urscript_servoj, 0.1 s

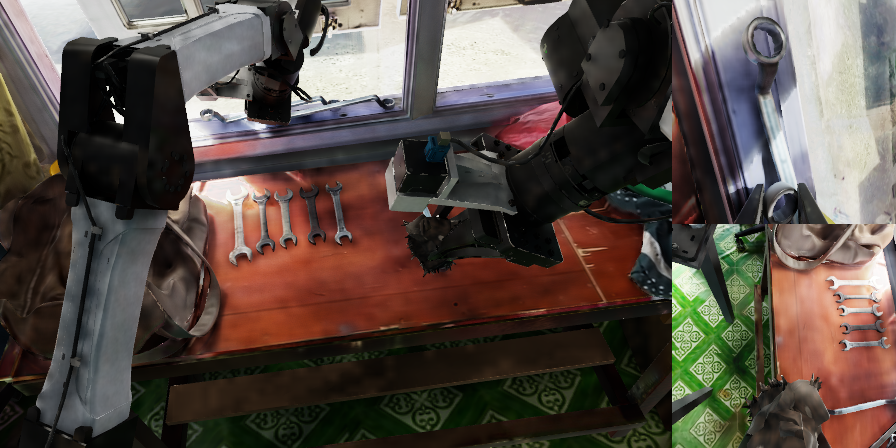R joints 12 75 72 -74 -37 -90, 220 -79 221, 5 63 -78, 95 20 22, 23. L joints -11 137 124 -51 -30 -106, 568 206 105, 47 41 -78, 84 8 54, 22. Camera -63 -49 558, 65 15 -75, 16 -99 -6
servoj([0.2119, 1.3036, 1.2550, -1.2908, -0.6408, -1.5656]) # right
rq_move(192) # right
servoj([-0.1949, 2.3914, 2.1616, -0.8876, -0.5193, -1.8487]) # left
rq_move(194) # left

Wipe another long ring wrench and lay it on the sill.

rq_move(255) # right
servoj([-0.1957, 2.3879, 2.1558, -0.8857, -0.5185, -1.8479]) # left
rq_move(161) # left
